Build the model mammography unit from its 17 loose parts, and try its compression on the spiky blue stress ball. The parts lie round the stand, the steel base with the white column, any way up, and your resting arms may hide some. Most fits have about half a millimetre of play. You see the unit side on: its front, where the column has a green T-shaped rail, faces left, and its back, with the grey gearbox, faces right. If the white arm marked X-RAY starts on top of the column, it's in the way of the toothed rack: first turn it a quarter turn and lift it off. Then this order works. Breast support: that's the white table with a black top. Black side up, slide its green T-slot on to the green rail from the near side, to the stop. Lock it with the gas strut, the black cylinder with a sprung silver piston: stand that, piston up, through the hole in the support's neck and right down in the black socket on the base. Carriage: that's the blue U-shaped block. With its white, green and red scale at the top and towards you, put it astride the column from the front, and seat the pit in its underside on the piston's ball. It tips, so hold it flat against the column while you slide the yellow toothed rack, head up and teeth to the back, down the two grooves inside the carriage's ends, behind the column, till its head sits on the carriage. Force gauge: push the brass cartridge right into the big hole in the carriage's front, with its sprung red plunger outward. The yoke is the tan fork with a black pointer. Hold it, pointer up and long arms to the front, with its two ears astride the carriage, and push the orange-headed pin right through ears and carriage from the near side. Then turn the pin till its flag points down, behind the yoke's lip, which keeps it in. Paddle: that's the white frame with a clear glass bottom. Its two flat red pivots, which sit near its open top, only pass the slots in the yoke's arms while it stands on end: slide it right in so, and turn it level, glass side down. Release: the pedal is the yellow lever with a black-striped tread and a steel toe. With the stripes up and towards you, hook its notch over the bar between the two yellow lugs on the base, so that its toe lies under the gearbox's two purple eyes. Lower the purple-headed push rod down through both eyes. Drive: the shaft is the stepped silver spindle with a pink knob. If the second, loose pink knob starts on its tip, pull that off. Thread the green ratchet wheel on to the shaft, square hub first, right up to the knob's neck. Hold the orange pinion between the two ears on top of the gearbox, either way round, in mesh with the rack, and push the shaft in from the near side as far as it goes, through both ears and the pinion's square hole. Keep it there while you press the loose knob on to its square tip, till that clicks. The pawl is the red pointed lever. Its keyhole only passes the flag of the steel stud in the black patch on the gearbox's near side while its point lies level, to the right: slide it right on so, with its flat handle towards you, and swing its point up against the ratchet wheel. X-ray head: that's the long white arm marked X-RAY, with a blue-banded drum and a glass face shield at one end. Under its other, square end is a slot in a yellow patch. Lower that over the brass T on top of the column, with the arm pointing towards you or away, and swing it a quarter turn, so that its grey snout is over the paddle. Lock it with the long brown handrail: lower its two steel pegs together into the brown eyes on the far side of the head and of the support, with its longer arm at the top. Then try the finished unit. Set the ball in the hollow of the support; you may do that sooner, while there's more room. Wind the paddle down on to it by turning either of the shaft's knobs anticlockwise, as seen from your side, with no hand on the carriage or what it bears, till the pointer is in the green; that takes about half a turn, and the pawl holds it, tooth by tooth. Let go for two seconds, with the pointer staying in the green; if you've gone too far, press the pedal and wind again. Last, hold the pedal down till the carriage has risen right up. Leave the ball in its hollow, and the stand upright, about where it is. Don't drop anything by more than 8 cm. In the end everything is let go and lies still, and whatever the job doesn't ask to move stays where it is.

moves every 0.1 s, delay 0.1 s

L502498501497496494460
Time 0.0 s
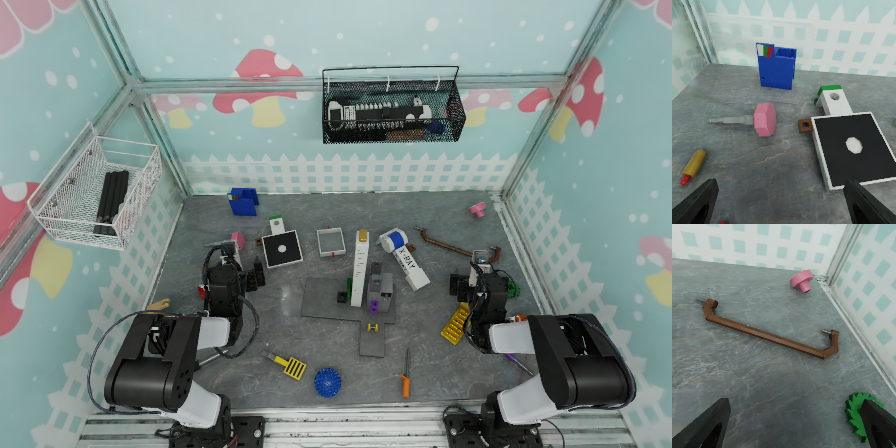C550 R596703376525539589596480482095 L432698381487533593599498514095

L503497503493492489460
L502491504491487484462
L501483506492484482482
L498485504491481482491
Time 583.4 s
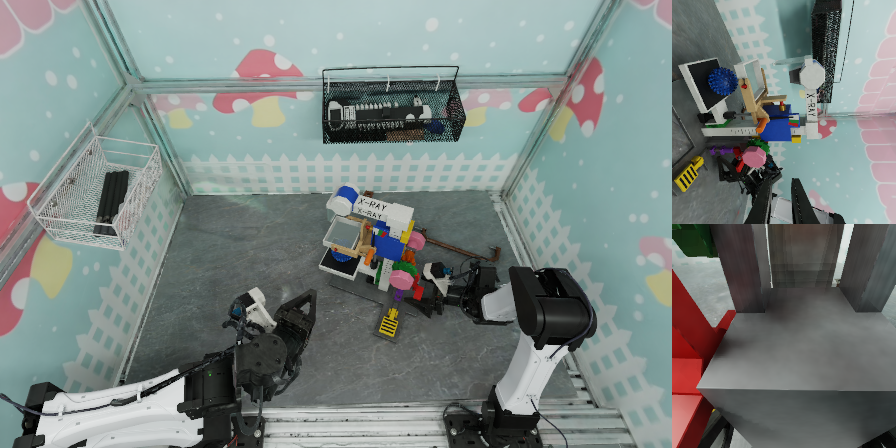C550 R549710367411527535537501593084 L487651331538516591518402510017

R501501502
hold
hold
R500499500500499500460
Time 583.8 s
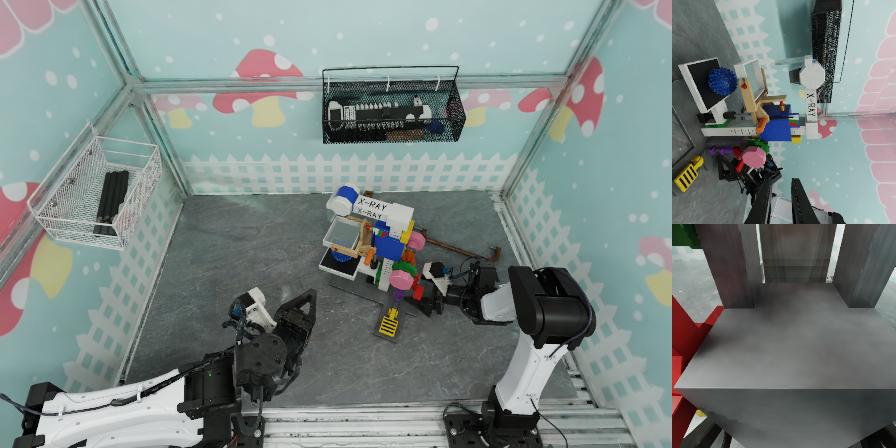C550 R550711368411528537538500592084 L487651331538516591518402509017

R500500499500499500460
R500500499499499500460
R500500500500500500460
R500500500499500500460
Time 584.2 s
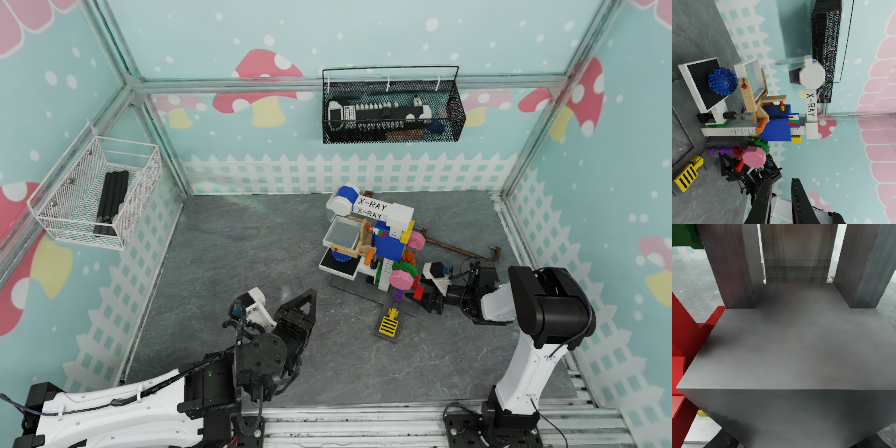C550 R550710368411528537538500592058 L487651331538516591518402509017

R500500500499500500460
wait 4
R497500498499498500490
R494500497499497500490
R490499496500495500490
R487499495500494500490
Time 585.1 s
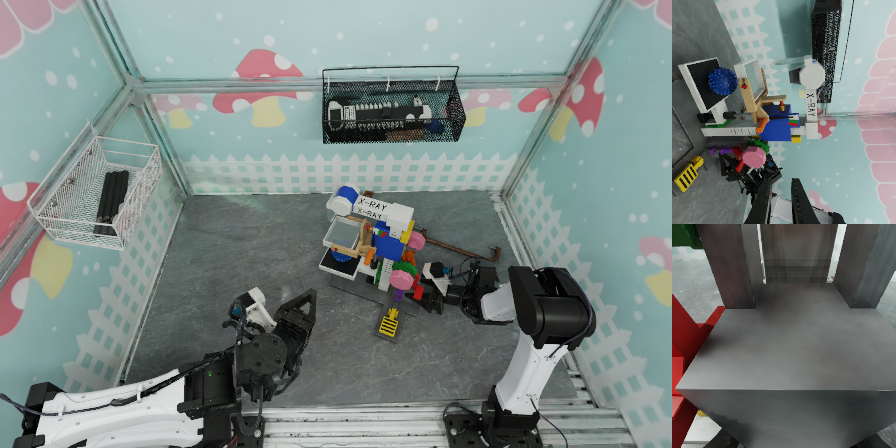C550 R550711368411528536538500593058 L487651331538516591518402509017

R487499494500494500490
R484500493500493501490
R481500492500492501490
R480500491500491501490
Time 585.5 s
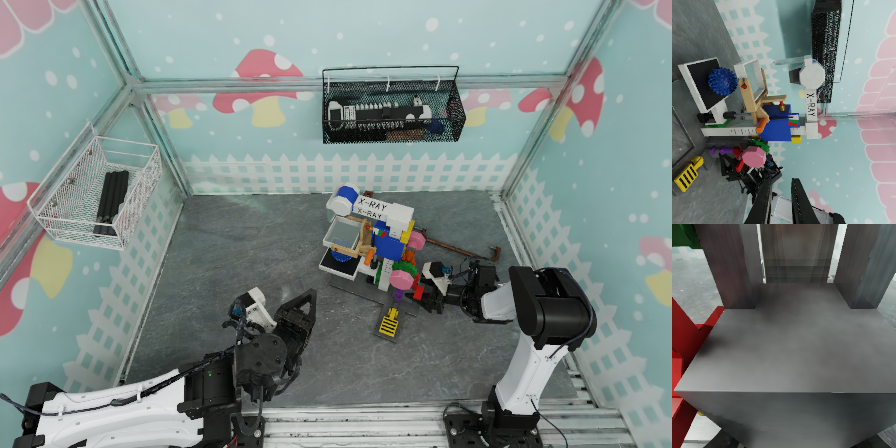C550 R550711368411529536538501593058 L487651331538516591518402509017

R477499490500490501490
R474500488500489501490
R474500488500489501490
R475499488500489501490
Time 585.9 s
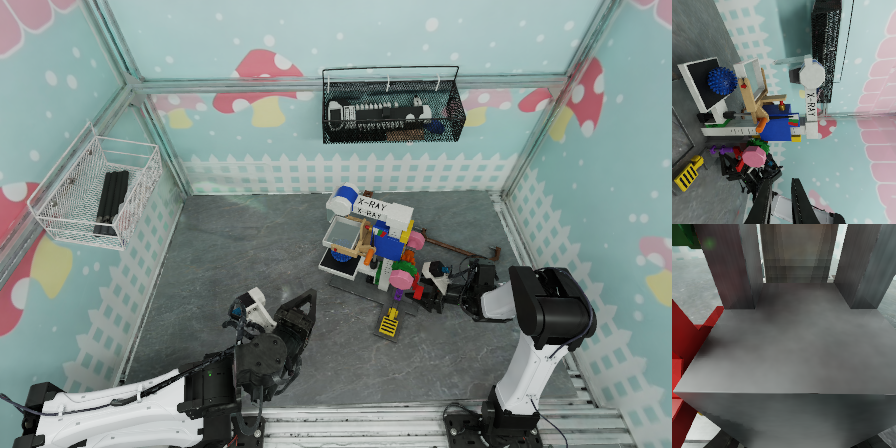C550 R549711368411529535537501593058 L487651331538516591518402509017

R475499487500490501490
R475500487500490502490
R476499487500490502490
R476499487501490502490
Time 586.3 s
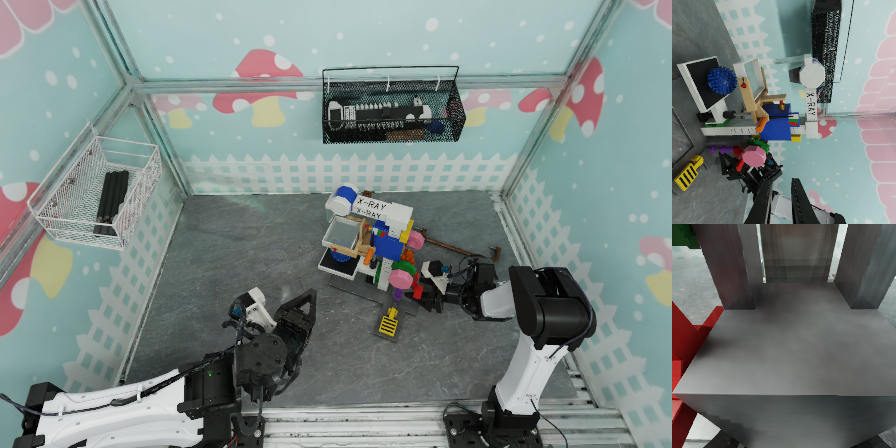C550 R549711369411530535537501593058 L487651331538516591518402509017

R476499487501490502490
R476499487500490502490
R476499487500490502490
R476499487501490502490
R476499487501490502490
R476499487500490502490
R476499487500490502490
R476499487500490502490
R500500500500500500490
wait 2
R498500499
R498500499 L504512508500500499529
R498500499 L508524516499500499529
R498500499 L511535521499500499515
L515539521498502499500
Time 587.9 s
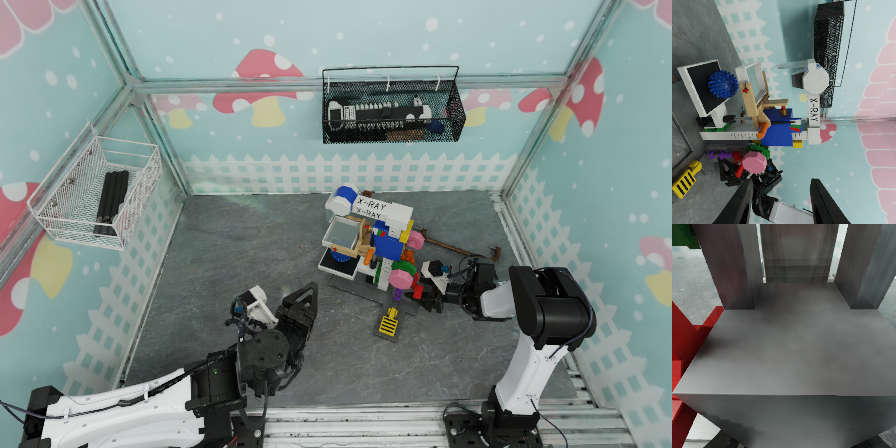C550 R549711369411530535537501593058 L487655334536516592517402510045

L517535520499503496500
L516529519500504494500
L516527519501504492500
L517525519501503492500
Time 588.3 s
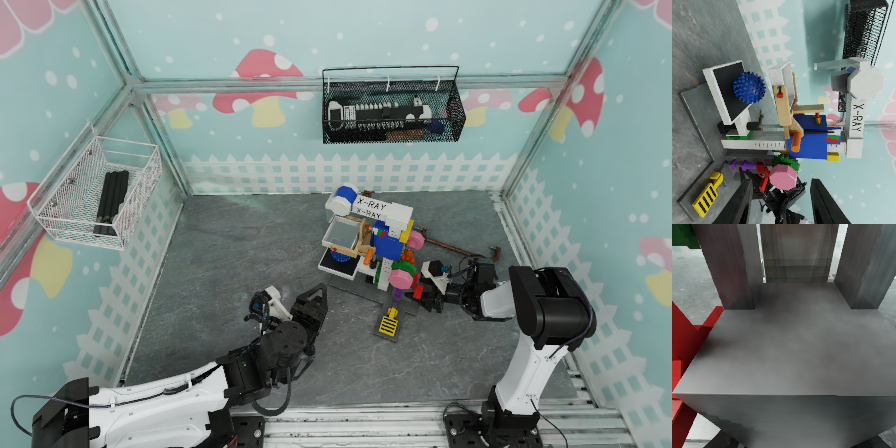C550 R549711369411530535537501593058 L491670342535521591520403515045

L517525519501503492500
L516525519501503492500
L514524520502503491500
L514523519502502490500
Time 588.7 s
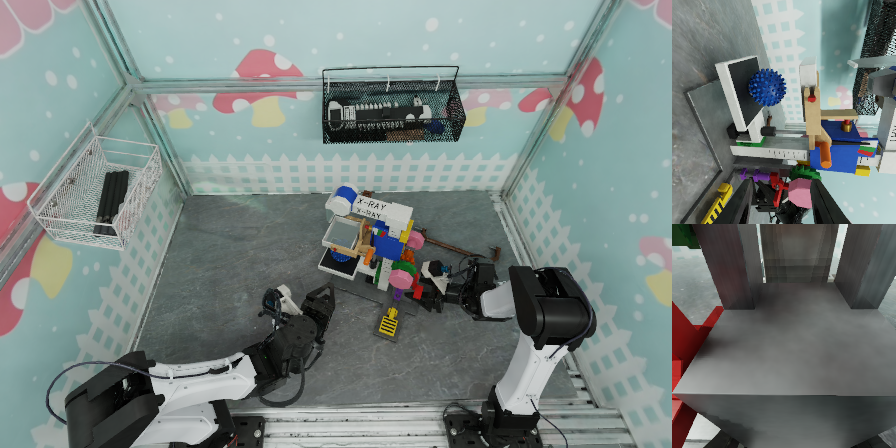C550 R549711369411530535537501593058 L495682349535522591519403517045

L514523520502502490500
L514521519502502490500
L513518519502502490500
L511506513503502490500
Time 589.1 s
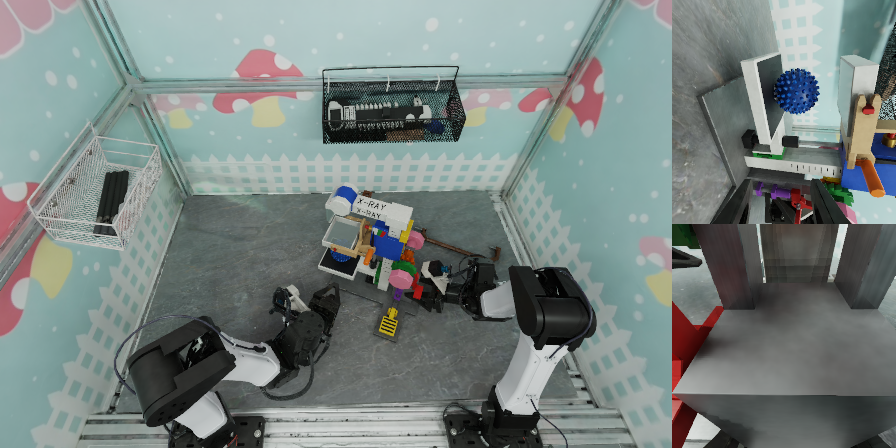C550 R549711369411530535537501593058 L498695356536524590517403519045

L512499512503502489500
L511497511503501490500
L510503511502501492500
L507507509501501494500
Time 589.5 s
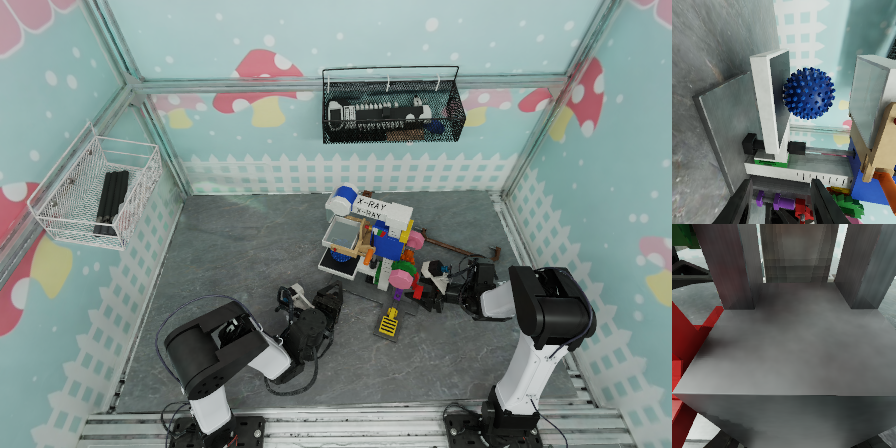C550 R549711369411530535537501593058 L500698360538521590512402518045

L506506507501501495500
L505503506501500495500
L505502505501500495500
L504503505500500496500
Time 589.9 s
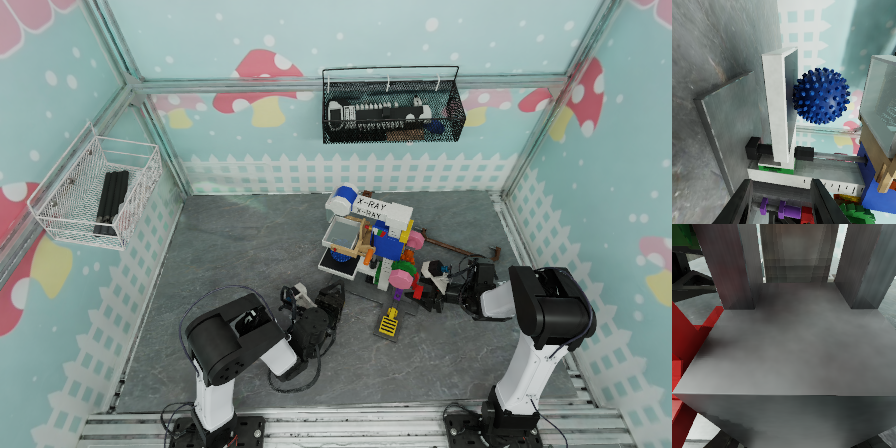C550 R549711369411530535537501593058 L502701363538520590511402517045

L503506505500500496500
L503506505499500497500
L502504503499501497500
L502501501
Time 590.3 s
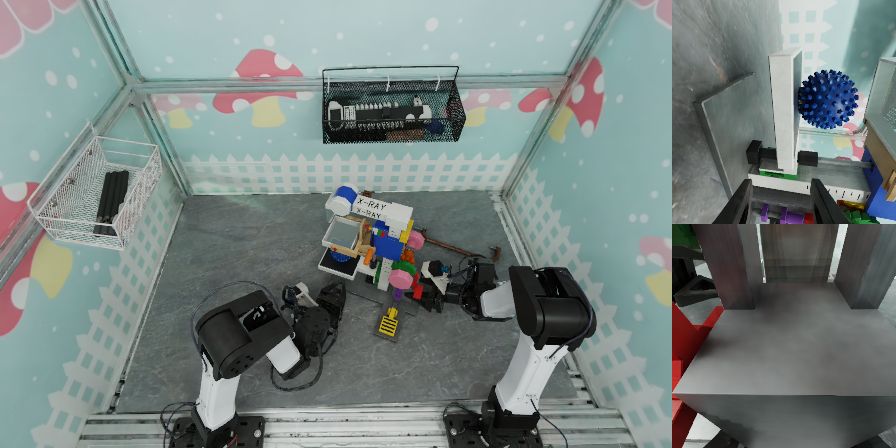C550 R549711369411530535537501593058 L502703364538519591509402517045

hold
hold
hold
hold
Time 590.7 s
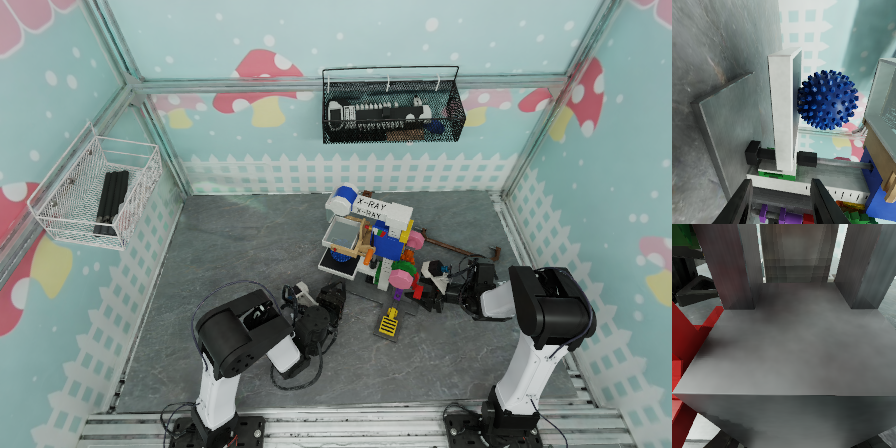C550 R549711369411530535537501593058 L503703365538519590509402517045

hold
hold
hold
hold
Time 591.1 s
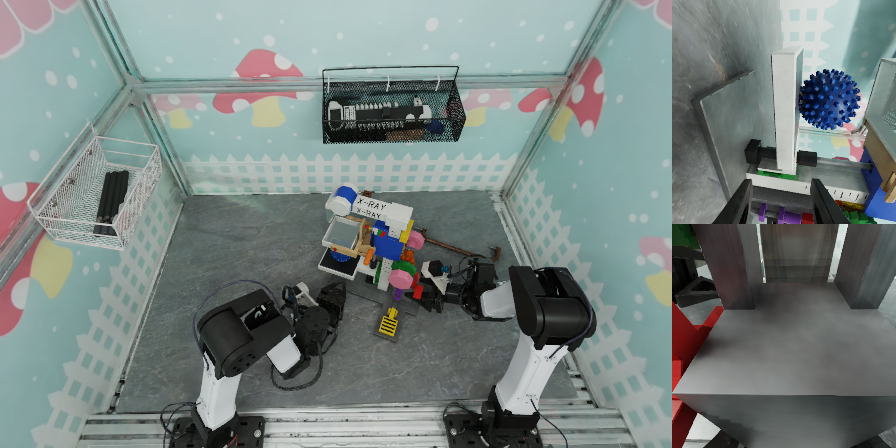C550 R549711369411530535537501593058 L503703365539519590507402518045

hold
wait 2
L504501508
L507501515
L509501520
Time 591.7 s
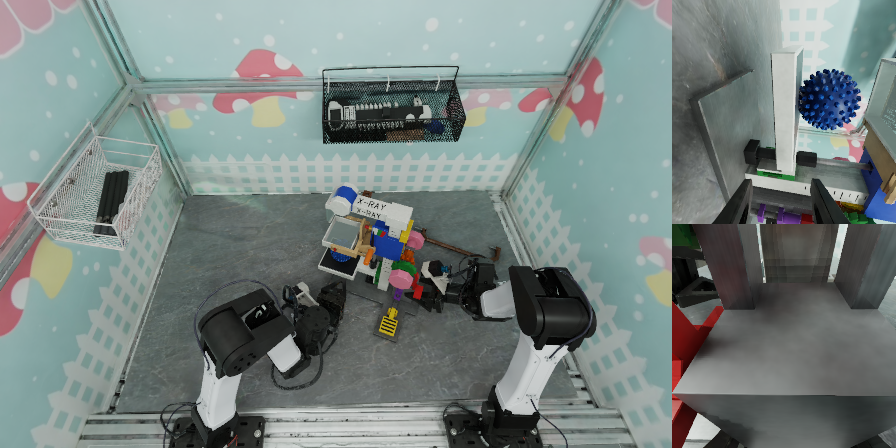C550 R549711369411530535537501593058 L503703366539518590506402517045

L506503514
L505507510499501503500
L504509508498502503500
L504509508498501503500
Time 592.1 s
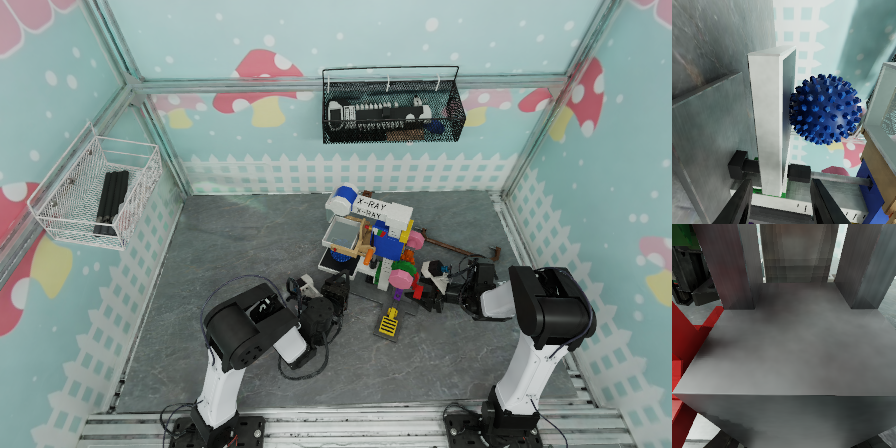C550 R549711369411530535537501593058 L506702371539516591504401516045

L503507507499501503500
L504507507499501503500
L504507507499501504500
L503506508499500503500
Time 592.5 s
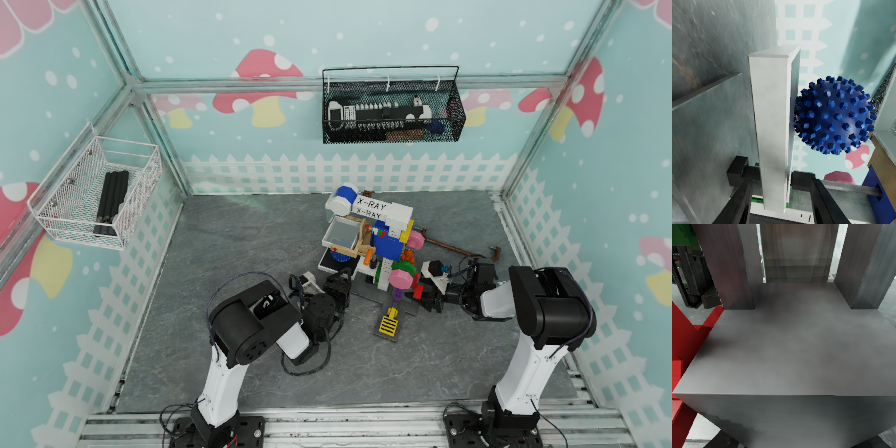C550 R549711369411530535537501593058 L507703374540516590504401516045

L503506506499500504500
L501507503498501504500
L500507501498501504500
L499506500498500504500
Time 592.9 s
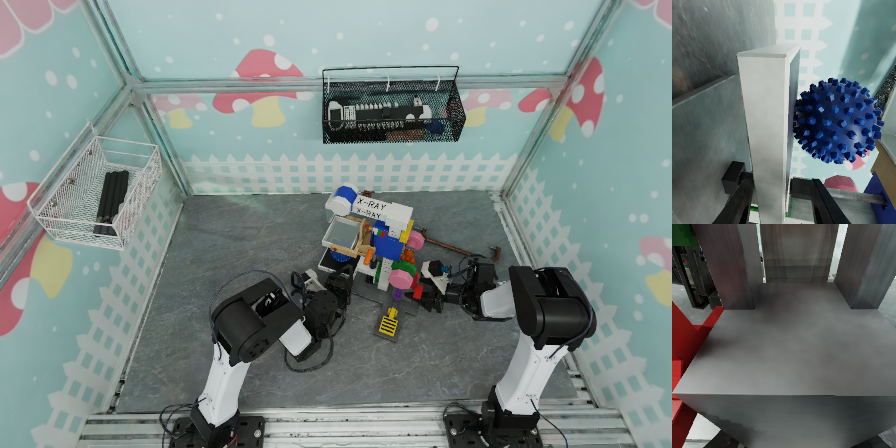C550 R549711369411530535537501593058 L508703376540516590503401516045

L499505500499500504500
L500505500499500503500
L500503500
hold
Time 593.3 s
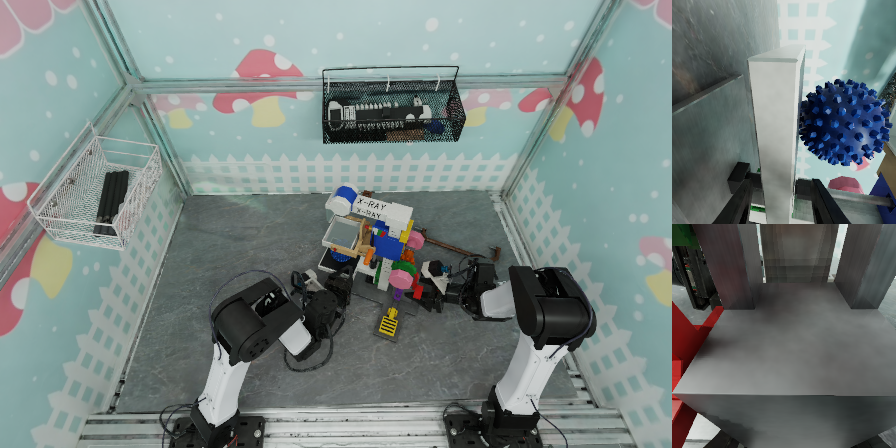C550 R549711369411530535537501593058 L508704375540518590505402517045

hold
hold
hold
hold
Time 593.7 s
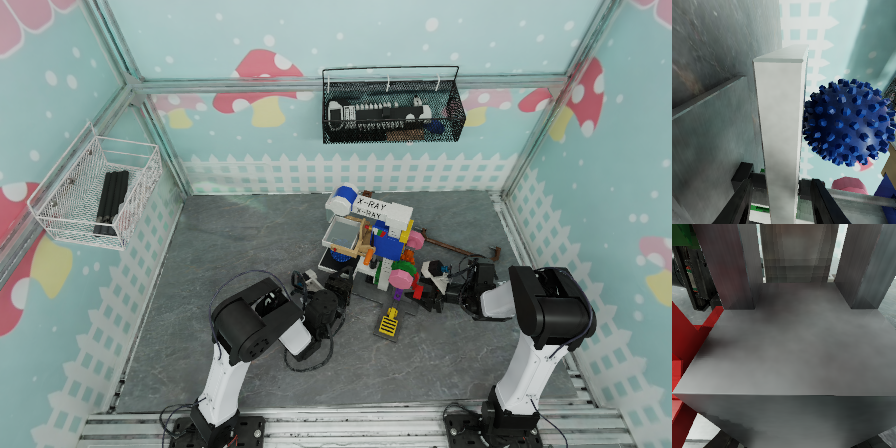C550 R549711369411530535537501593058 L508705375539519590507402518045

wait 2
L500499500500500500493
L500499500500500500493
L500499500500500500486
L500499500500500500486
L500499500500500500486
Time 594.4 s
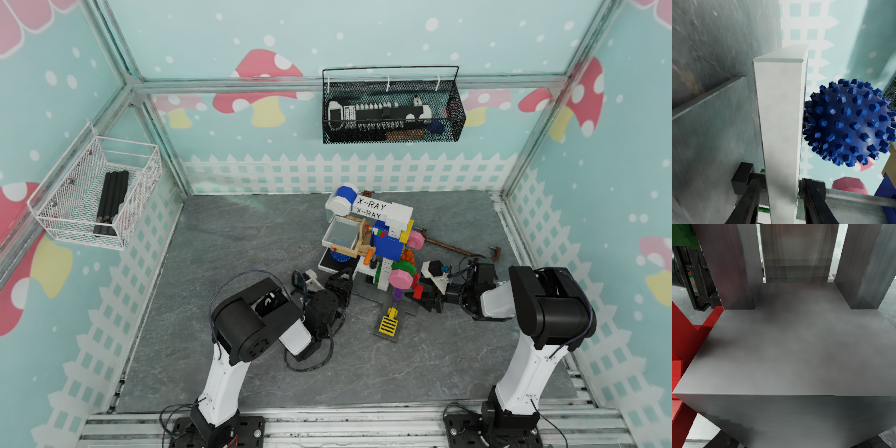C550 R549711369411530535537501593058 L508705375539519590507402518031

L500499500500500500486
L500500500500500500486
L500501499500500501488
L500501499500500501493
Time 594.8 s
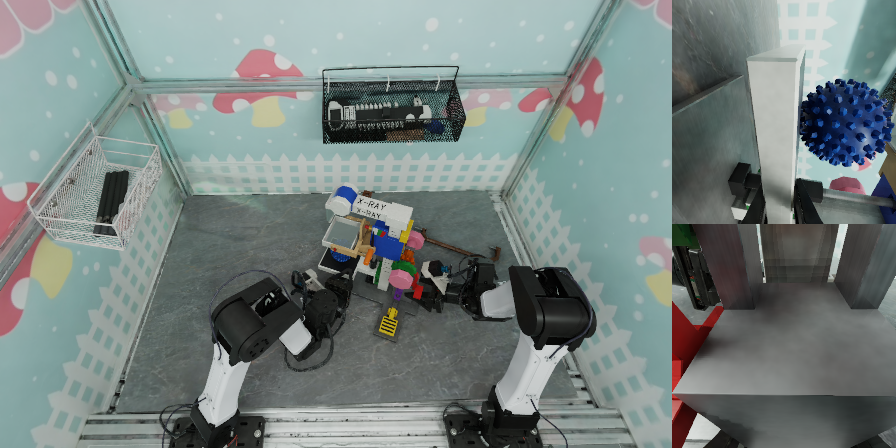C550 R549711369411530535537501593058 L508704376539518590506402517020

L500502499500500501493
L500502499500501501493
hold
hold
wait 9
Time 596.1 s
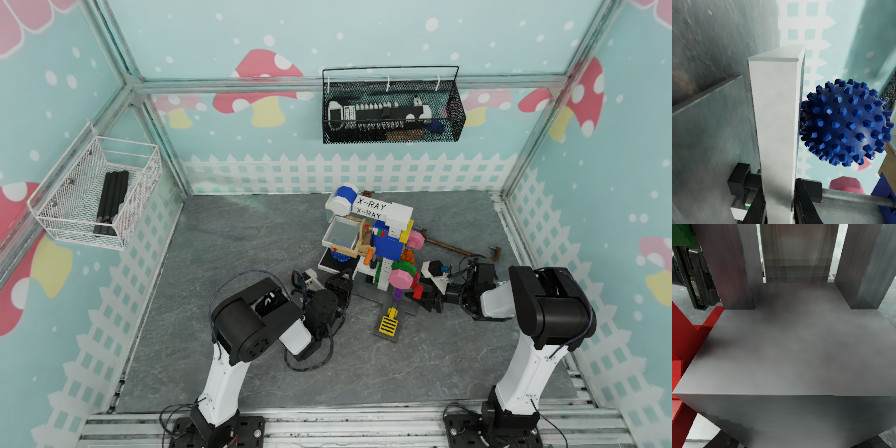C550 R549711369411530535537501593058 L508704376540518590506402517020

L499502499
R495500498500498500490 L495502495499498500490
R491500496500496500490 L491502491499496500490
R487500494500494500490 L486503486499494501490
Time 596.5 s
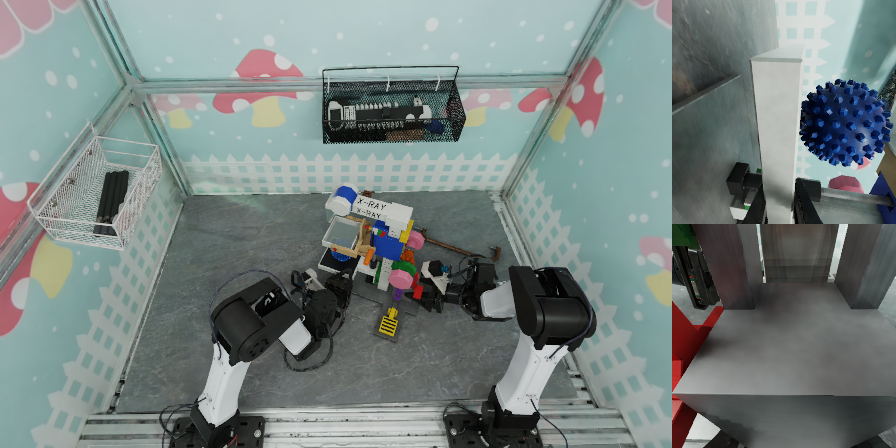C550 R549711369411530535537501593058 L508704376540517590506401516019

R482500492500492500490 L480503484498492501490
R479500490500491500490 L477502482499490501490
R478500489500491501490 L476502481498490501490
R484500491500493501490 L482501485499491501490
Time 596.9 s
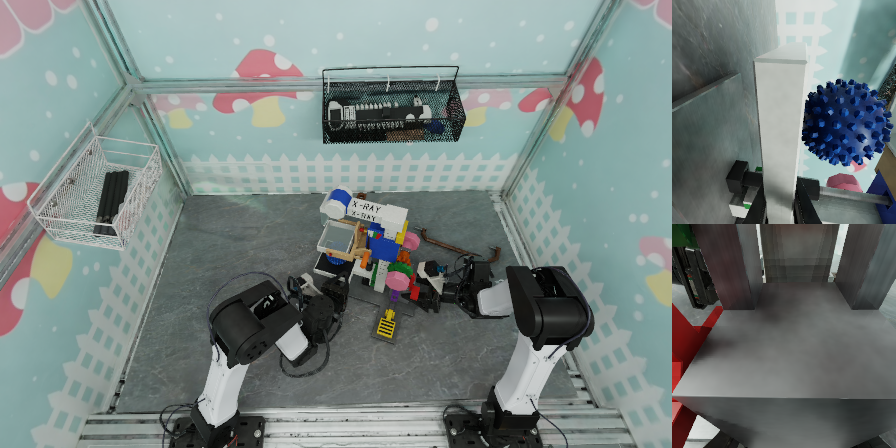C550 R546711368410531531532501595058 L504704372537516592504401516019

R486500491500493501490 L484501487499492502490
R487500492500493501490 L485501487499492502490
R487500492501493501490 L484502487498493502490
R487500492501494501490 L486501488499493502490
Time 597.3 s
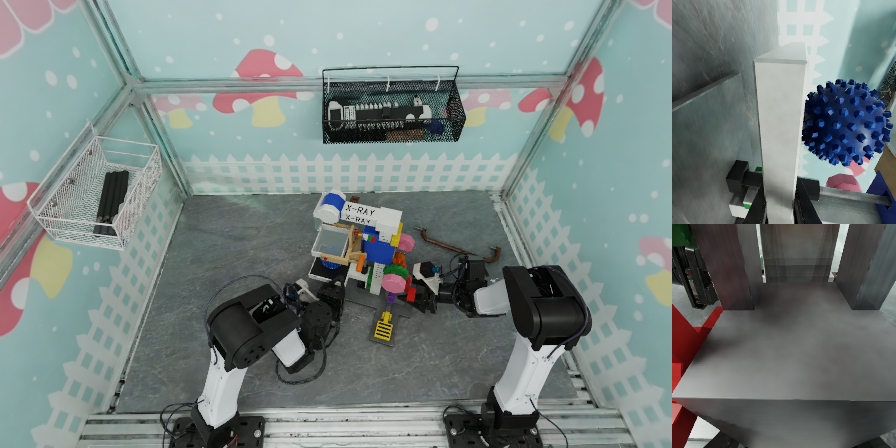C550 R543711366409531527528501596058 L502704369533516593503401516019

R488500492501494501490 L486501489499493502490
R488500493501494501490 L487501490499493502490
R487500492501494501490 L486501489499493502490
R487500492501494502490 L485501488499493502490
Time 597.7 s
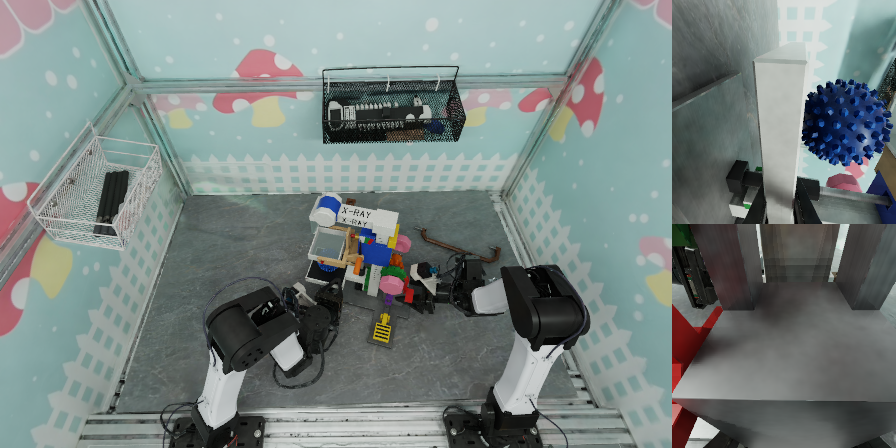C550 R541711366408531524526501597058 L500704368530516594503401516019

R489500493501495502490 L487500490499494502490
R491500494501495502490 L489500492499495502490
R492500495501496501490 L491500494499495502490
R493500495501496501490 L492500495499495502490
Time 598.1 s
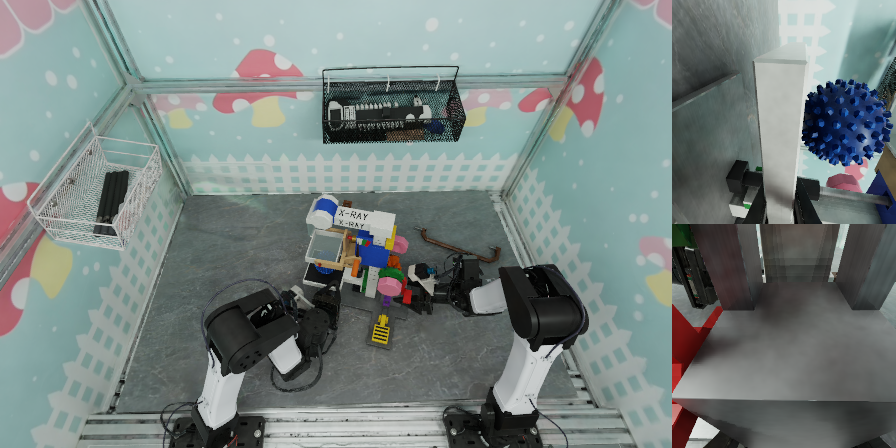C550 R540711365408531523524501597058 L498704366529517594503401516019

R493500495500496501490 L492500495499495502490
R493500495500496501490 L492500495499495502490
R493500495500496502490 L492501495499496502490
R494500496501497502490 L492501495499496502490
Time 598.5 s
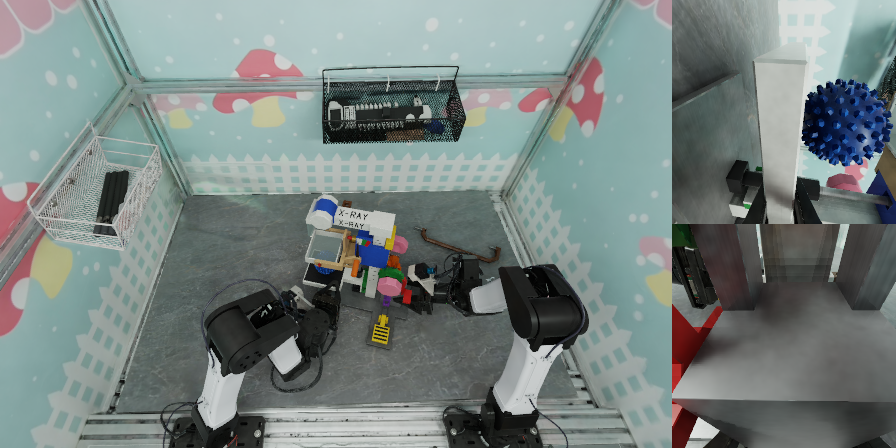C550 R540711365408531522524501597058 L498704366528517594503401516019

R494500496501497502490 L492501495499496502490
R494500496501497502490 L493500495499496502490
R494500496501497502490 L492500495499496502490
R494500496501497502490 L492501495499496502490
R494500496501497502490 L492500495499496502490
R489500493501495502490 L488500491499494502490
R484500491501493502490 L483500486499492502490
R480500489501491502490 L478500481499490502490
R478500489501490501490 L476500479499489502490
R483500491500492501490 L481500484499491502490
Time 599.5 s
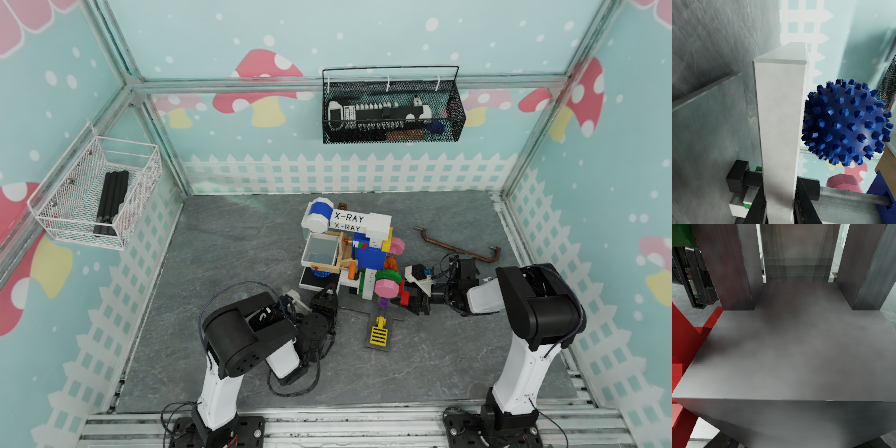C550 R537711363407531519520501598058 L495704363525517595502401517019

R484500492500492501490 L483500486500491502490
R486500493500493502490 L484501486499492502490
R486500493500493502490 L484501486499492502490
R486500492501493502490 L485499487499492502490
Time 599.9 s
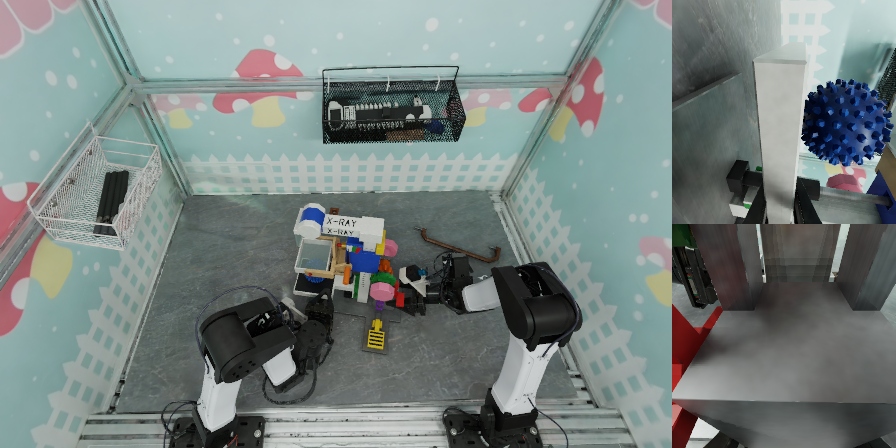C550 R534711362406531514515501599058 L492704360520517597501401517019

R486500493501494502490 L485499487500492502490
R487500493500494502490 L486499488500493502490
R488500494500494501490 L486500489500493502490
R487500494500494501490 L486499489500493502490
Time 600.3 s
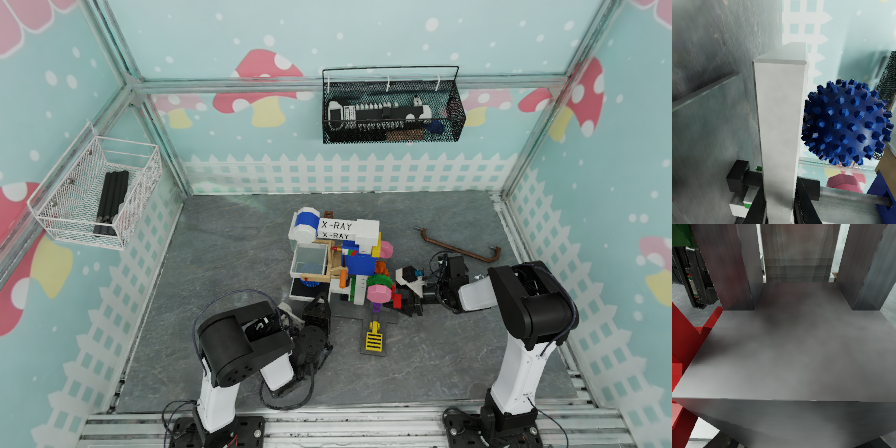C550 R531711361405531511511501599058 L490704357516517597501401517019

R489500494500495501490 L488499491500494502490
R491500495501496502490 L490499493500494502490
R493500496501497502490 L492499494500495502490
R494500496501497502490 L492499495500495502490
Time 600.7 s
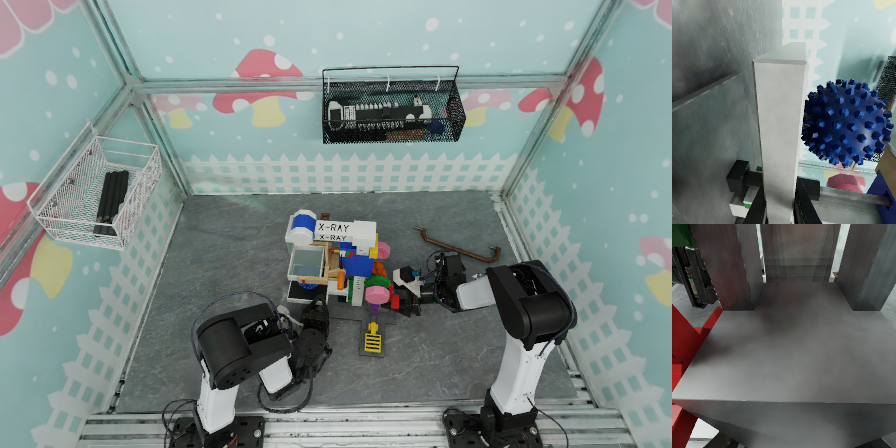C550 R530711360405531509509501600058 L489704356515517597500401517019

R493500496501497502490 L491500494499495502490
R494500496501497502490 L491500494500495502490
R494500496501497502490 L491500494499495502490
R494500496501497502490 L492500495500496502490
R494500496501497502490 L492500495500496502490
R494500496501497502490 L492500495500496502490
R494500496501497502490 L492499495500496502490
R494500496501497502490 L492499495500496502490
R494500496501497502490 L492499495500496502490
R494500496501497502490 L493499495500496502490
R494500496501497502490 L493499495500496502490
R494500496501497502490 L493499495500496502490
R494500496501497502490 L492499495500496502490
R496500497501498502490 L494499497500496502490
R498500498 L496499499500497502490
R498500498501499502525 L496499499500497502530
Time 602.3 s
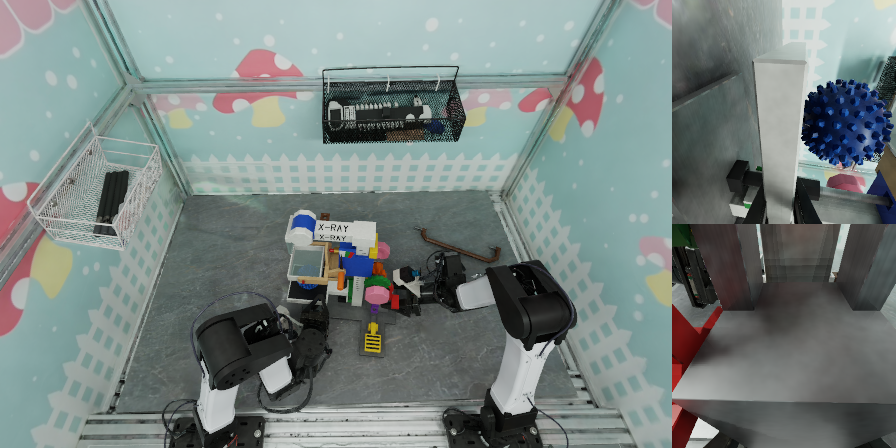C550 R530711360405531509509501600058 L489704356514517597500402517019

R498500497501499502525 L495500499500497502530
R498500498501499502522 L496498499500497500520
R504499502 L497495500501497498500
R507499504 L498495500501497497500
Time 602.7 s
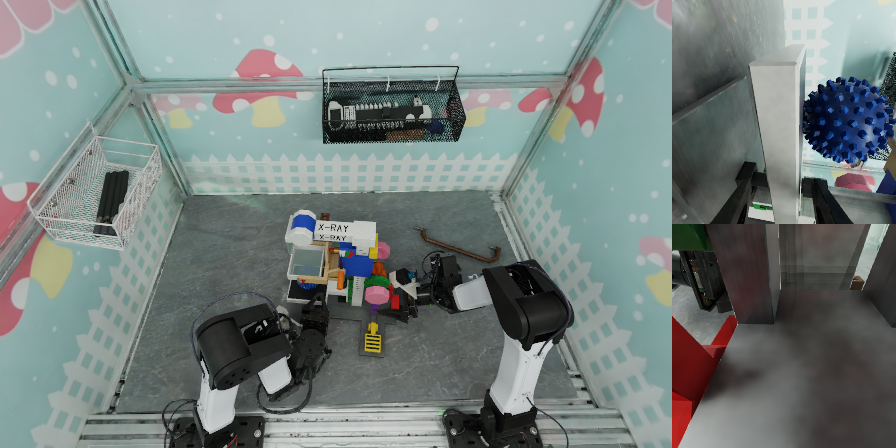C550 R527711359405531505506501600082 L488705355514519597506402518047

R507499504 L498494500501497496500
R506500503 L498494500501497496500
R511498502 L498494496501498496500
R515496501 L498494491501498496500
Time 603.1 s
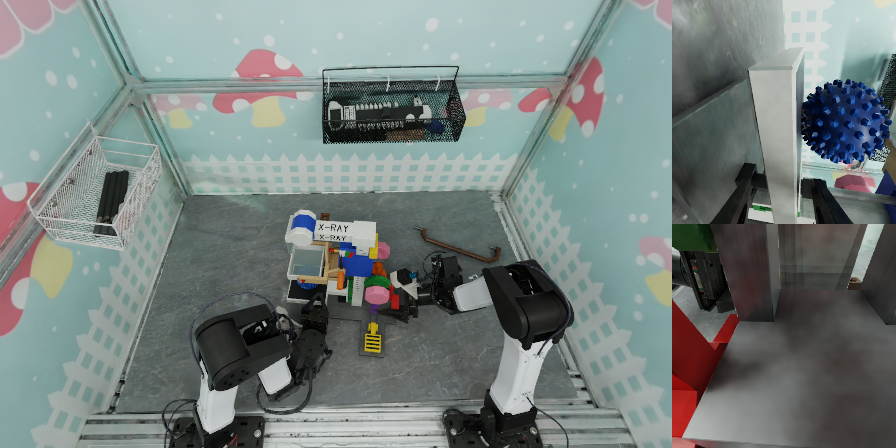C550 R528711359405530506507500600082 L487705355512518597505402518047

R521494499 L498496485
R523491496 L497497484
R521488496 L496497486
R517485497503498500500 L495498489
